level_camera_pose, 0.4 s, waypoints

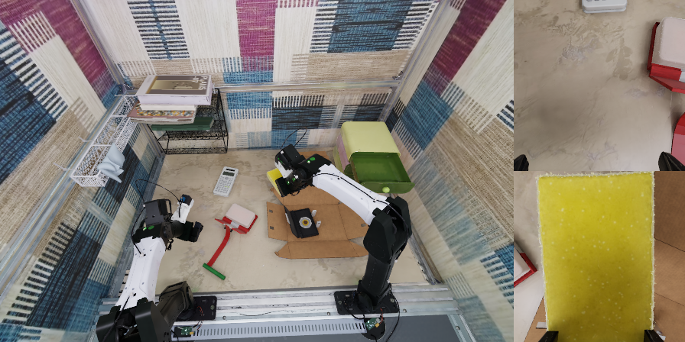R 96 709 484, -17 92 36, 91 0 42, 54. L -277 768 363, 18 82 54, 95 -1 -31, 94. Camera 883, -2 78 63, 100 3 0
R524677371483592536591500542054 L431692341518582554595499469094

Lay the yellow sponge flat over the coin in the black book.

R544678350490591539597500525049
